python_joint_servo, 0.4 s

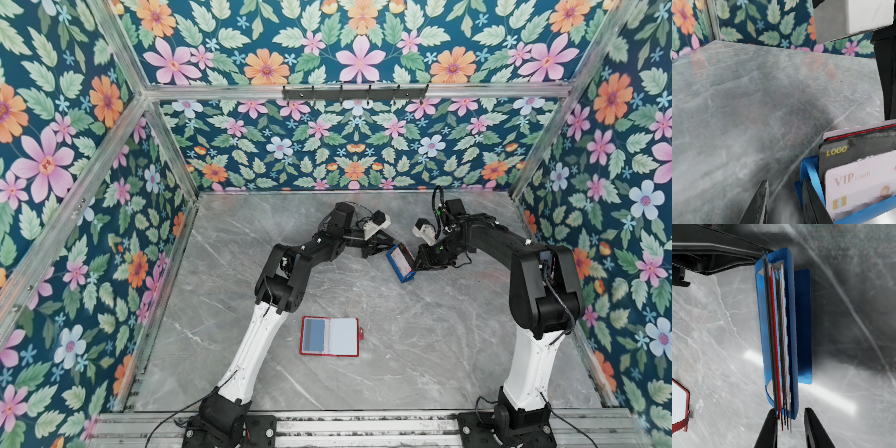R joints 9 115 82 -47 -26 -4, 395 -170 62, 9 45 -89, 28 -87 -41, 20. L joints -26 158 117 11 59 21, 500 -103 36, 2 -97 -25, -100 -4 8, 25. Camera -114 65 907, 62 0 -78, -1 -100 -1
right.servo_j([0.162, 2.006, 1.439, -0.814, -0.446, -0.069])
right.gripper.move(0.020)
left.servo_j([-0.453, 2.754, 2.050, 0.192, 1.028, 0.368])
left.gripper.move(0.025)

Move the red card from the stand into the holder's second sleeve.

right.servo_j([0.154, 1.980, 1.409, -0.822, -0.451, -0.103])
right.gripper.move(0.021)
left.gripper.move(0.026)
